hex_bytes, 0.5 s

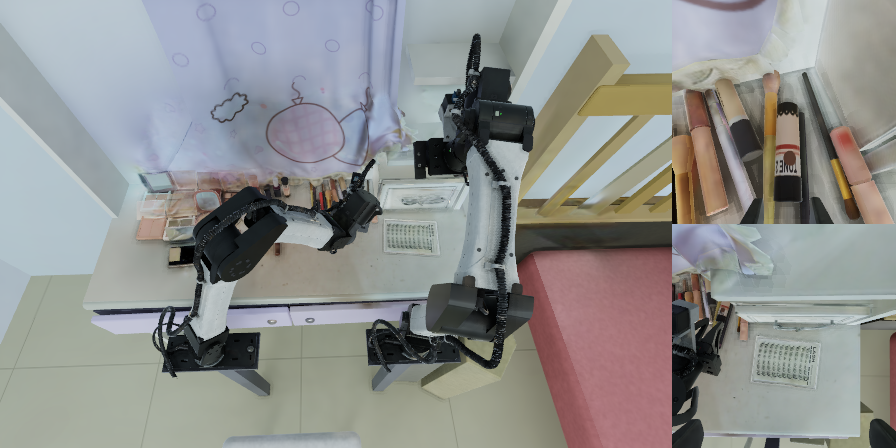R 215 534 461, -3 88 48, 100 0 5, 94. L 57 793 540, 18 59 79, 97 1 -23, 26. Camera 835, 1 85 52, 100 -1 0

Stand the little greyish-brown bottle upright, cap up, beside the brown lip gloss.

8008008008008008000007CF7FF896800800800B91
